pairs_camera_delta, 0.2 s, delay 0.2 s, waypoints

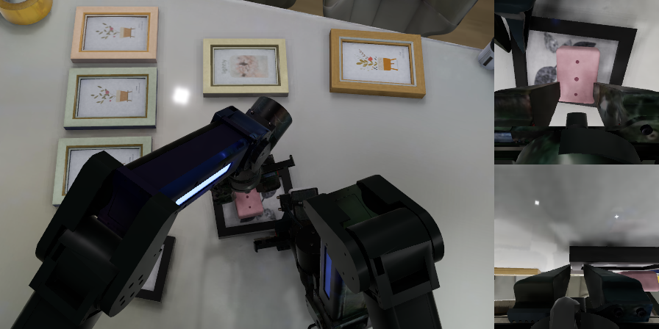R 83 79 854, -16 -55 82, -98 15 -9, 16. L -3 46 834, 4 33 94, -96 27 -5, 36. Camera 846, 4 -35 -94

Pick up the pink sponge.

R: position x=-5 y=+0 z=+0 rotation rx=+0.1 ry=-1.3 rz=-0.9 grip=-16 | L: position x=+1 y=+2 z=+6 rotation rx=-0.1 ry=+0.3 rz=+0.2 grip=-12
